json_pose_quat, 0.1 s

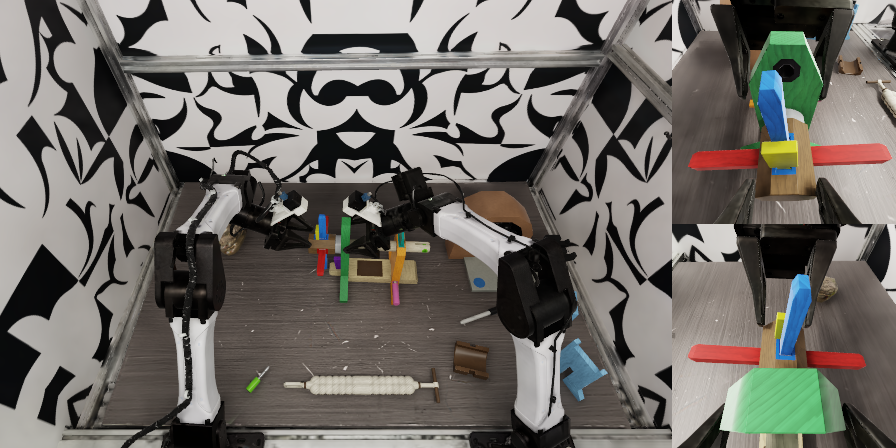R 420 29 170, 6 86 -51, 100 -5 3, 76. L 423 131 163, -6 -89 -45, -100 6 1, 43. Camera -126 59 882, 63 0 -78, 0 -100 0
{"right": {"position": [0.420, 0.029, 0.170], "rotation": [0.332, -0.625, -0.604, -0.365], "gripper": 0.076}, "left": {"position": [0.423, 0.131, 0.163], "rotation": [0.385, 0.586, -0.617, 0.358], "gripper": 0.043}}

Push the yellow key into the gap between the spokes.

{"right": {"position": [0.417, 0.012, 0.182], "rotation": [0.341, -0.628, -0.598, -0.363], "gripper": 0.077}, "left": {"position": [0.423, 0.147, 0.183], "rotation": [0.390, 0.580, -0.613, 0.369], "gripper": 0.044}}
